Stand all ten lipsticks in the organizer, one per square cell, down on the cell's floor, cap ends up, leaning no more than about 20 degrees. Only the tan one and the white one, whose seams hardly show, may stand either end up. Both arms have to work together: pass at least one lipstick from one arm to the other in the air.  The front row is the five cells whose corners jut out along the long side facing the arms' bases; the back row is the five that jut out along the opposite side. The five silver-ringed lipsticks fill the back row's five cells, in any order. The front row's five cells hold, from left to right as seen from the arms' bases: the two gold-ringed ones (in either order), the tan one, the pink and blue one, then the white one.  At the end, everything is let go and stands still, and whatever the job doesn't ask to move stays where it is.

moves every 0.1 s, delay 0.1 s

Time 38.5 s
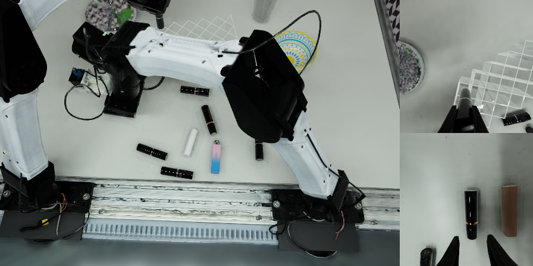C568 R456664334474596505517499599036 L476642387514592535593501463019

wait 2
R499502500 L500500500
R499505500 L500501500
R498509500
R498513500 L500501501
R498517499 L500501501
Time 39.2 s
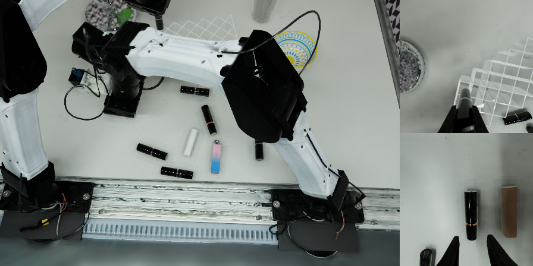C568 R455665334474596505517499599036 L475642387513593535593501462019

R498521499 L500502502
R499521498 L499503502
R499521499 L500503503
R500517499 L501503503
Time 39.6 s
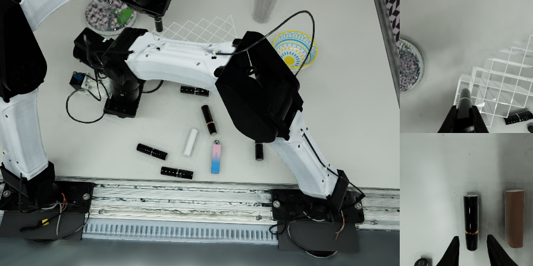C568 R454669334474596505516499599036 L475644386513593534593501462019

R500514499 L501503504
R500511499 L502504504
R501509498 L502504505502500498490
R502508498 L502506504
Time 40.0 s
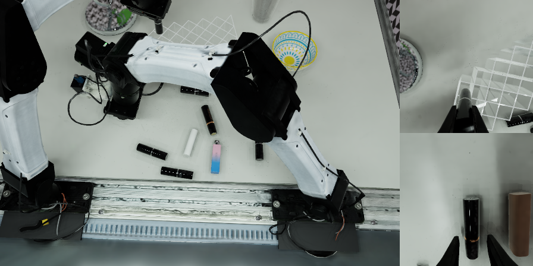C568 R454671334473596505516499599036 L475646386513593534593501462019

R502507498 L501509503
R503507498 L501509502
R503507498 L501511502
R503507498 L501512502
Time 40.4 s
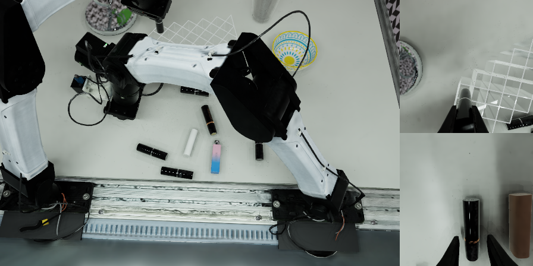C568 R454671334473596506516499599036 L475646387514592535593501462019

R501504499 L501508503
L501505503
L501504502
L502503502
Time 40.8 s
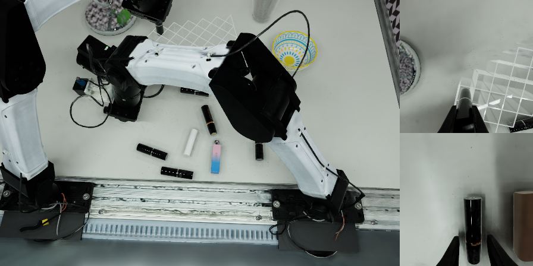C568 R454673334474596505516499599036 L475648387513593535593501462019

L502503502
L502502502
L502502502
L502501502
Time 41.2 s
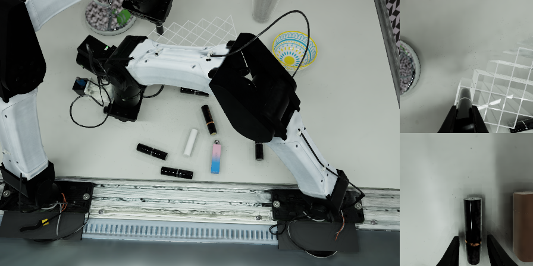C568 R454673334473596505516499599036 L475649387513593535593501462019

hold
hold
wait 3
R500500500500500500492 L500503500
R500500500500500500492 L500506500
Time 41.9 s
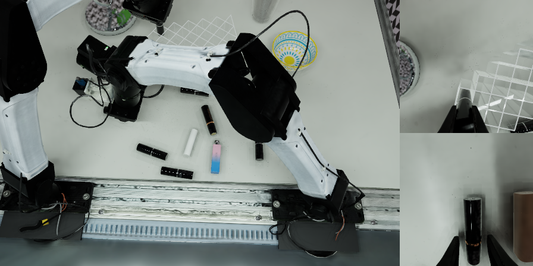C568 R454673334474596505516499599036 L475649387513593535593501462019

R499500500500500500476 L500511500
R500500500500500500480 L500514500
R499500500500500500490 L500515500
R499500500500500500491 L500515501
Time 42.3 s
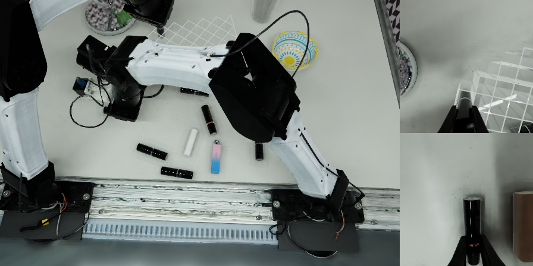C568 R454673334474596505517499599019 L475652387513593535593501462019

R500492500500500500491 L500513501
R501485501 L501511502500500500490
R505475504501501504490 L501507501
R507464508502501509490 L500505500
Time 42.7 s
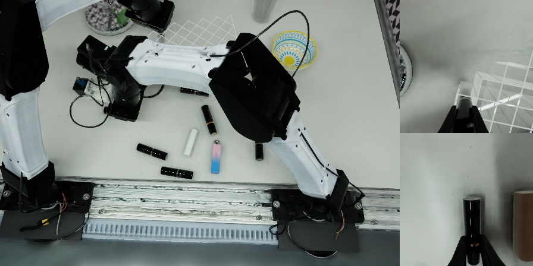C568 R455673333474597505517500599019 L475656388513593535593501463019

R514456512503502516490 L500503499500500500514
R517446515505502522490 L500502499500500501512
R516440523507503529490 L499494499500500501509
R512439526509502534490 L499487498
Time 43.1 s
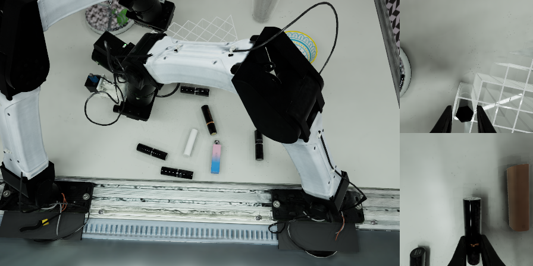C568 R463668333469595506520501598019 L475657388514593535593501463030

R510442525510501536490 L500474496499501499500
R509443523511500536490 L501461494
R508441523511499536490 L501448488499502495505
R508438523512499537490 L499441479498502493505
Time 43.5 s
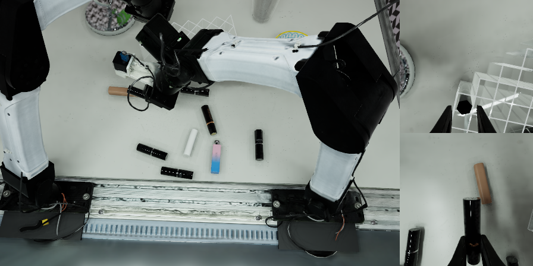C568 R471660338449585512525501597019 L475653388514593534593500462030

R507440522512499535490 L497439471498503490509
R506443518512498532490 L497437468498503488507
R504445516511498529490 L498440467499504486500
R505447514511498528490 L500446464498504485507
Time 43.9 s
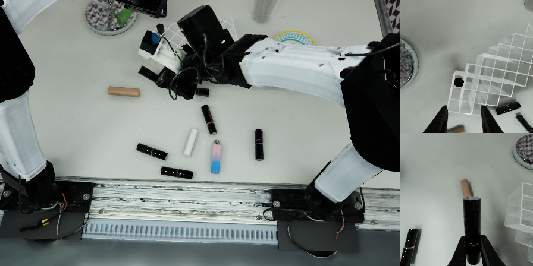C568 R479650344428567521529502596019 L475638382523592532591491460041

R507448513510498527490 L501451461497505484506
R509450512510499526490 L501457460496505484500
R507451510510499524490 L501466455495505482500
R506452508510498522490 L501472451495506480500
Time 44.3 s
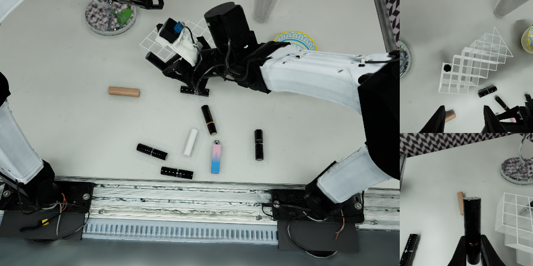C568 R483644348418552525531503595019 L475624373538588529587477457047

R504456507510498518490 L502478457496505482500
R502461505509498514490 L505480460497505480500
R500467502508498511490 L508484463498505478500
R499472501507498509490 L507489469498504482500
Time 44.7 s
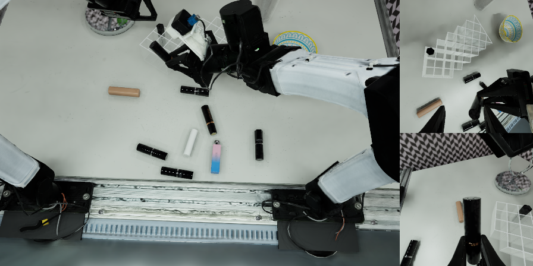C568 R484639349413541527531504595019 L473621360552583522580461455047

R500474501506499507490 L508491474500503483500
R501475501506499507490 L510491480501503484500
R501476501506499506490 L508494482501502486500
R501479501506499506490 L511493490502502490500
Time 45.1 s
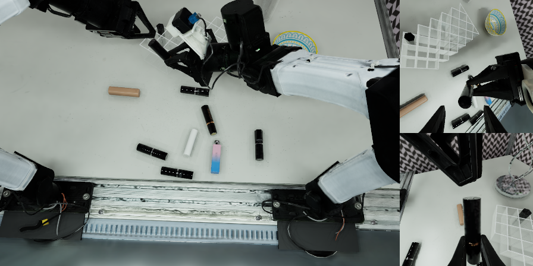C568 R484637349412538527530503595019 L474623352563576517573450455047

R500487501504499504490 L513493497503501493500
R500495500 L513493499503501495500
L511495499502501496500
R501502500 L512498498501501496500
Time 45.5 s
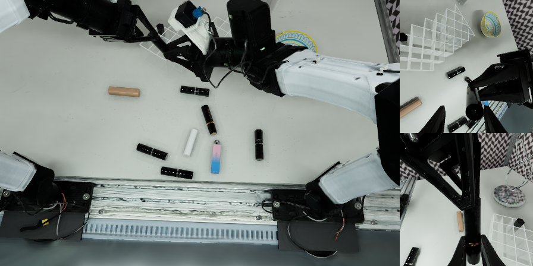C568 R484632350410533527529500596019 L475624351566573517571447454047

R501502500 L511500498501501497500
R501502500 L510501497
L510501497
L511502498
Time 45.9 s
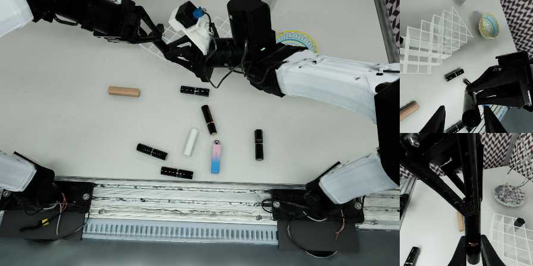C568 R484632350410533527529500596019 L477624352567572518570446453047

L509502498
L507500498
L505498498
L504498497
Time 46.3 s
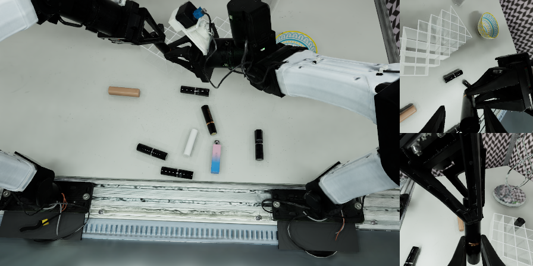C568 R484632350410533527529500596019 L479625352568571518570446453047

L504498497
L504498497
L503498497
L501498498
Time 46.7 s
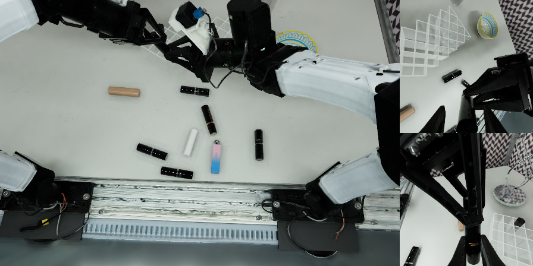C568 R484632350410533527529500596019 L479625352568571517569445453047

L500498499
L500498499
L500497500
L500497500
L499497500
L499498500
L499498500
hold
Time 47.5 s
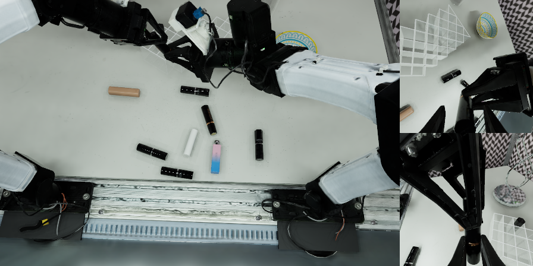C568 R484632350410533527529500596019 L480625351568571517569445453047

hold
hold
hold
L500500500500500500462
L500500501500500500462
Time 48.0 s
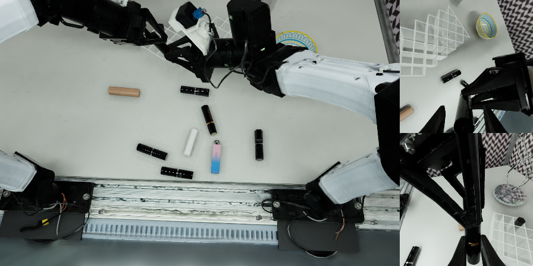C568 R484633350410533527529500596019 L480625351568571518569445453047

L500500501500500500480
L500500500500500500491
R500500501500500500518 L500500500500500500491
R500500501500500500518 L500500500500500500491
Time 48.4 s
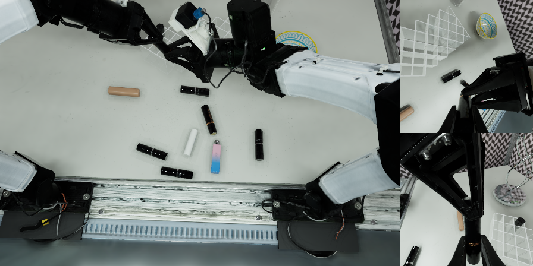C568 R484633350410533527529500596020 L480625351568571518569445453019

R500500501500500500514
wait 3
R505498499
R510497497
R517498493499502498500 L500500501500500501490
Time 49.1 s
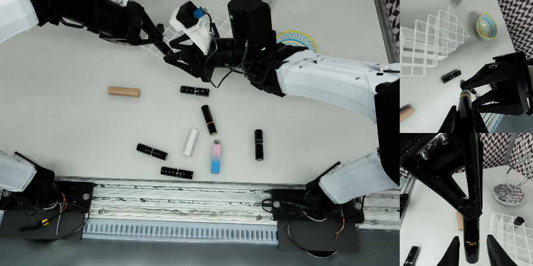C568 R485633350410533528530500596035 L480625351568571518569445453019

R520500489498504497500 L500501502501501502490
R519508484495507494500 L499502504501501504490
R517516483492511492500 L499503506502501506490
R516526483489516490500 L500505510503501509490
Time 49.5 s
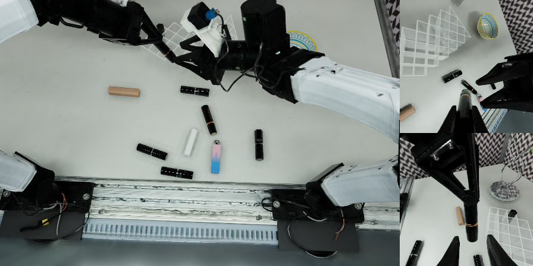C568 R491631347412535532535500594035 L479625352567572518570446453019

R514532483487520488500 L500507513503501512490
R515534484486522487500 L500510514504501515490
R517533487486524487500 L498512516504501517490
R519533488486526487500 L497513516504501519490
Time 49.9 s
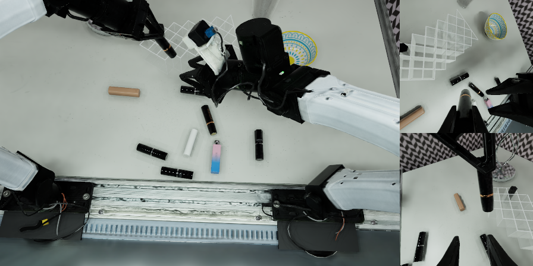C568 R494637341420546540547505588035 L480626355562576521574453451019

R520534488486526487500 L496514517504501520490
R520534487486526487500 L496515517504501520490
R522534488486527487500 L495515516504501520490
R523534487486527486500 L494516516504500521490
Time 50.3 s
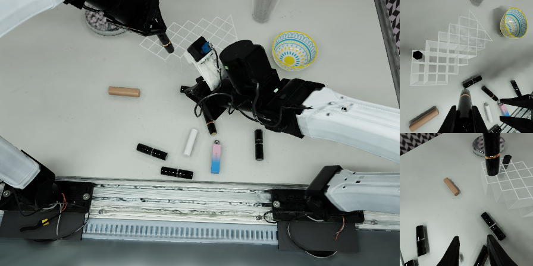C568 R497646335438562548567509574035 L480629361547585525581471449019

R523533487487527486500 L494516516504500521490
R523533487487527486500 L494518515504500519490
R520529489489526487500 L494518513503500517490
R516518493492521490500 L494515509502500513490
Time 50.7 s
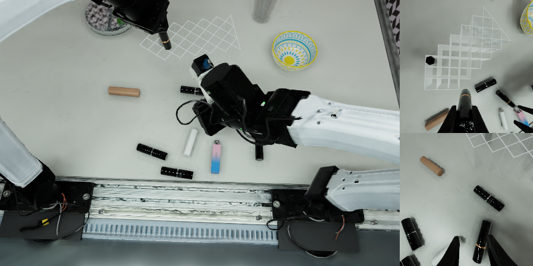C568 R503656329458576550582508556035 L480633366533590530584486448019

R512512496494519492500 L496513507501501510490
R511510496496516493500 L497511506501501508490
R509510495496514493500 L499511505501501507490
R508510495497512494500 L500511504501501506490
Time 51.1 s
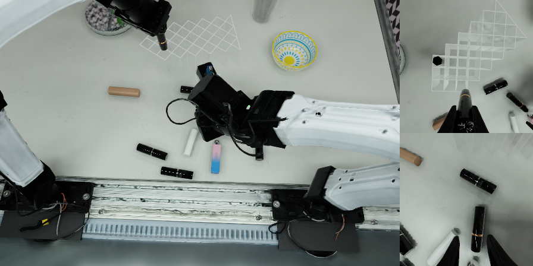C568 R506661326472582550591505542035 L478636367526591532585494448019

R506506498498509495500 L501509504501501505490
R505505498498508496500 L501510504500501505490
R505505498498508495500 L502513504500501505490
R504506496498508495500 L502515504500501504490
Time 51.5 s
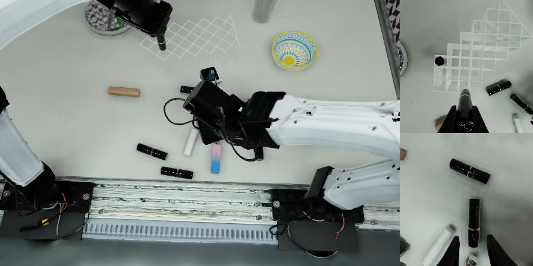C568 R508664325479585548594503534035 L478637368523592532586497448019

R504505496499507495500 L502513503500501504490
R503503498500505496500 L501512502500501503490
R503501500501503497500 L501513501499501504490
R501499501501502497500 L501513500499502503490
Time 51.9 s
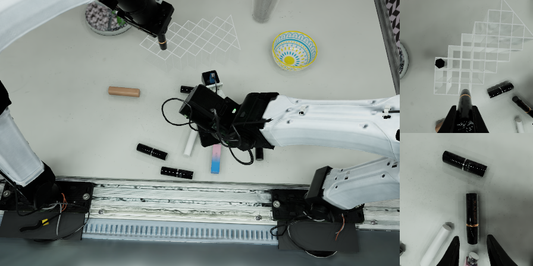C568 R509665324484587547596502529035 L479638369522592534586498448019

R500499501501502497500 L501512500499502503490
R500499501501501497500 L500511499499501503490
R500499502501501498500 L500510499498501503490
L500509499498501503490
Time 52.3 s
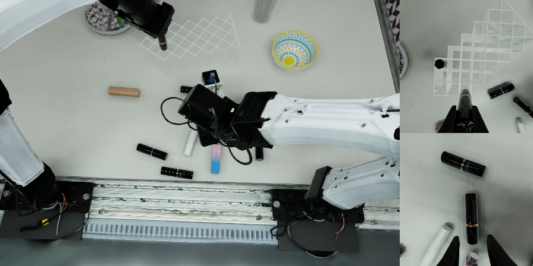C568 R509665324485587547596501528035 L479639369522592534585499448019

L500507499
L499503499
hold
hold
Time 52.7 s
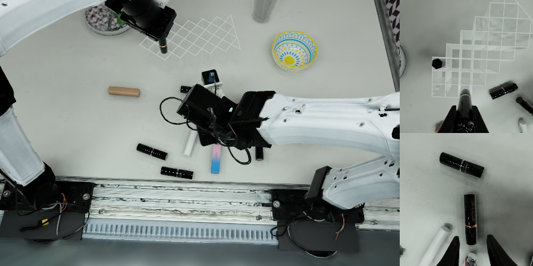C568 R509665324487587548596500527035 L479641369520592532585500447019

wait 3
R499503500 L500501499
R498505500 L500502500
R498508501501499500500 L500504500
R497511502 L500505500
R497514504 L500507500
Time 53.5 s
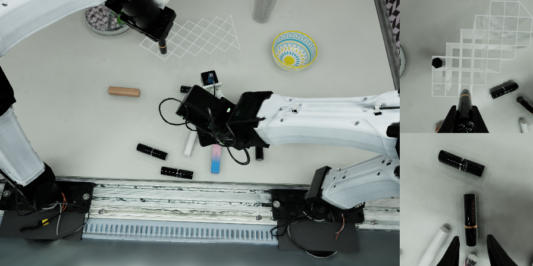C568 R509666324487587547596499528035 L479641369520593532585500447019

R500518504 L501506501
R502516503 L501504502
R502514503 L502504503
R501512503 L503504504
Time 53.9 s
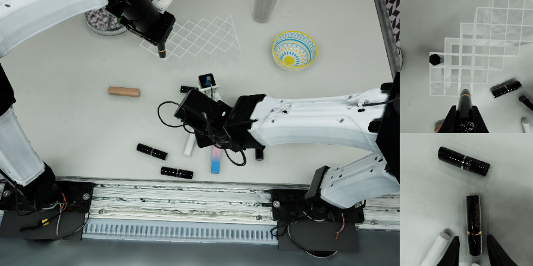C568 R507670325487587548596499528035 L478644368519593531585500447019

R502511503 L502505503
R504512502 L502508503
R504511502 L501511502
R505510501 L502511502
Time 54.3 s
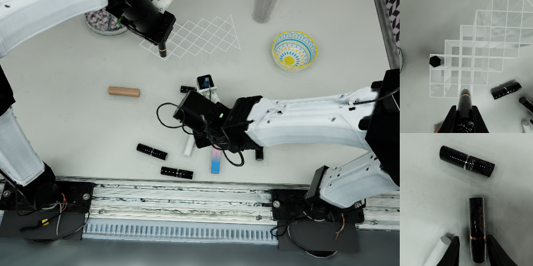C568 R506672325486586549596500528035 L478644368520593532585500447019

R505508501 L502513502
R505506501 L502515503
R505506501 L502512503
R506506500 L502506503
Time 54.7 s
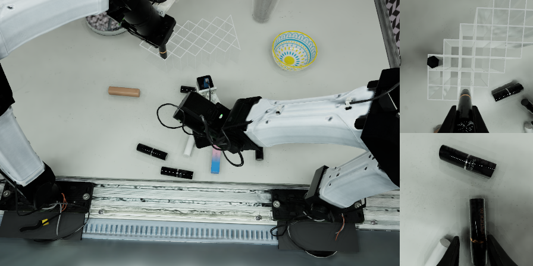C568 R506672326485586549596500528035 L478646368520593532585500447019

R506506500 L502503502
R505506500 L501503502
R502503499 L501503502
R500501499 L501502502
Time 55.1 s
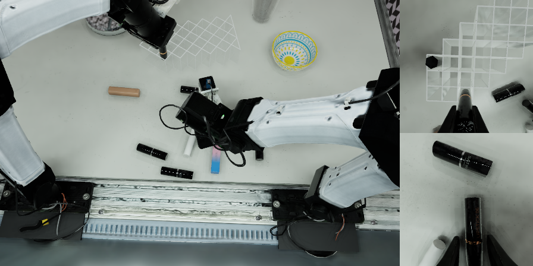C568 R508673326487586549596499528035 L478647368520593532585500447019

L501501502
L501501502
hold
hold
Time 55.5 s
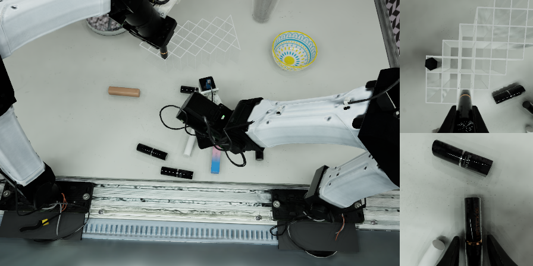C568 R508674326486586549596499529035 L479648369520593532585500447019

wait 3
R500500500500500500492 L500503500
R500500500500500500492 L500507500
R500500500500500500476 L500512500
R500500500500500500481 L500515500501499500490
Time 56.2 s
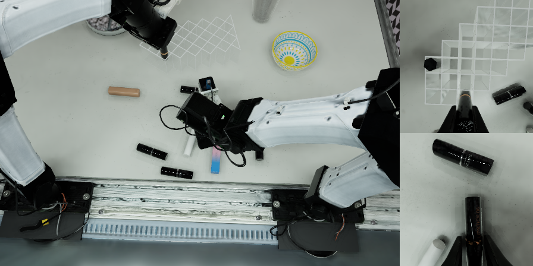C568 R508674326486586548596499529024 L479649369520593532585500447019

R500500500500500500490 L500517501
R500500500500500500491 L501516502
R499494500500500500491 L501513503
R499489500 L501511503
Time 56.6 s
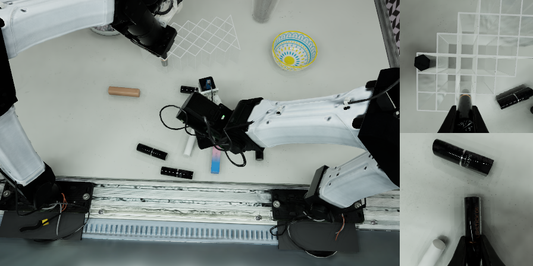C568 R508674326486586548596499529019 L478654368520593532585500447019

R495482500503500501490 L501507502
R491476500505501502490 L501504502
R482472503509501504490 L501501502501498499514
R476470505513502506490 L500500502501498499511
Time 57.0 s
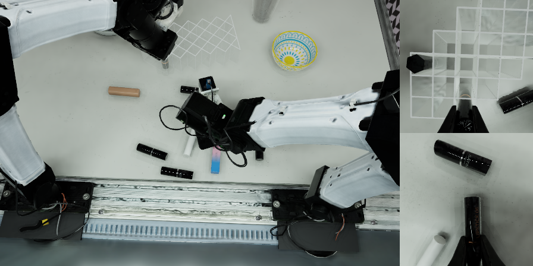C568 R508672325487587548596498529019 L479657369520593532585500447019

R473472507517503507490 L500494501500499500509
R470474508520505508490 L499488500
R465476511523505509490 L498478498
R461477512524506510490 L497468497498500499500
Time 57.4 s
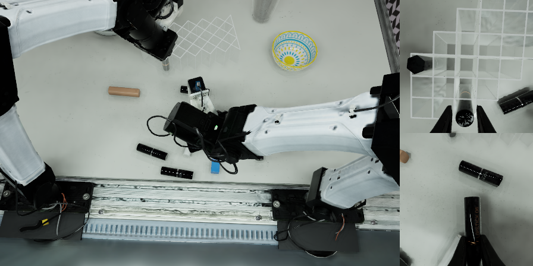C568 R500667324483579559595498531019 L479656369520592532585500447030

R461476513525506511490 L492465490495501497505
R459473513526506512490 L488464482492503495505
R459471513527506513490 L482469469486506494511
R459470513527506513490 L479471462483508492509
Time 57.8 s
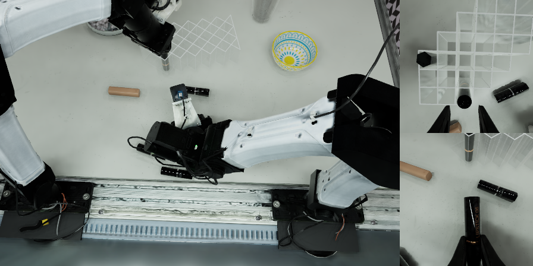C568 R491665326480564574595495530019 L477650367521594527584497446036

R459470512527506513490 L479474456480510490510
R459469510527505513490 L480477451478511489506
R460469509527505513490 L480478448477512489505
R461468507526505513490 L481479446477513488500
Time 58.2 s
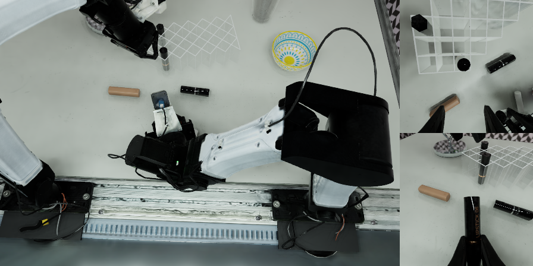C568 R480662328477544587596495527019 L470646357528596508580481443048

R463468507525505513490 L482479446477513488500
R466468505522505512490 L483479448478512489500
R476472503517504511490 L488482457483509491500
R479473502514504510490 L491484462485507492500
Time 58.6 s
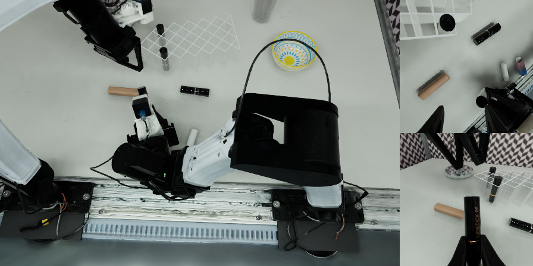C568 R470659330476524594597495526019 L463643347535593486572464441049

R481475501513503510490 L493485465487506492500
R484481500510503508490 L494487470489505493500
R489485499507502506490 L499492475492503495500
R494486498504502506490 L504495480495502496500
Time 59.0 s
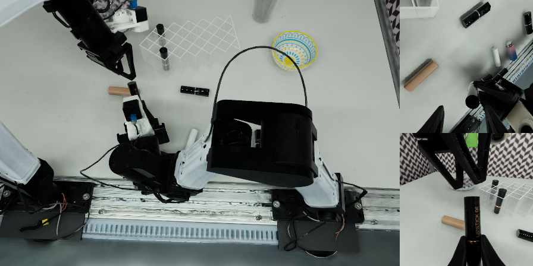C568 R466656331477513596597496524019 L461642341538589475567455441049

R495488498503502505490 L505496483496501497500
R495491498502501505490 L506496486497500497500
R495493498501501504490 L507496488498500496500
R495495498501501503490 L508497488499499496500
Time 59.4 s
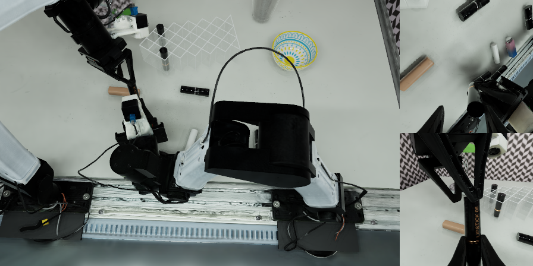C568 R465653331478509597597498523019 L461644338537588472566453441049

R497499498 L507496490499499497500
L507495491499499497500
R501502500 L507496491499499497500
L505495491498498497500
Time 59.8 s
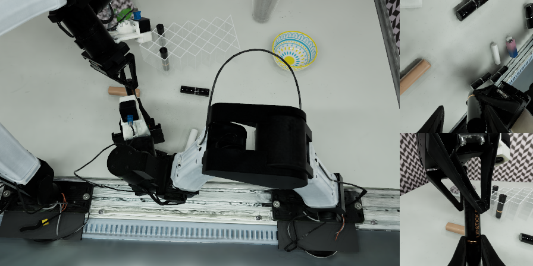C568 R464652331478508597598500522019 L462646337538588472565453440049

L505493491498498497500
L504490492498498497500
L504490492498498497500
L504490491498499497500
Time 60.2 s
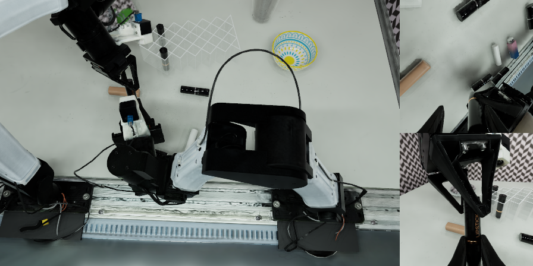C568 R464652331478508597598500522019 L462647337538588472566453441049

L503490491498499497500
L503491491498499498500
L501495493
L500498494497499500500
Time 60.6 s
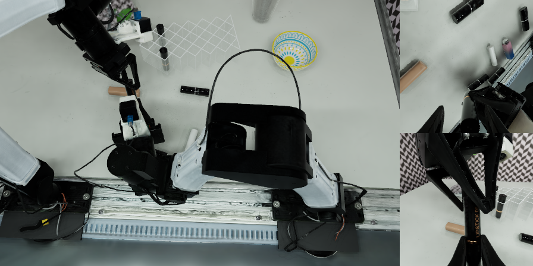C568 R464652331478508597598500522019 L463645337540588473565452441049

L499500496
L499501498
hold
hold
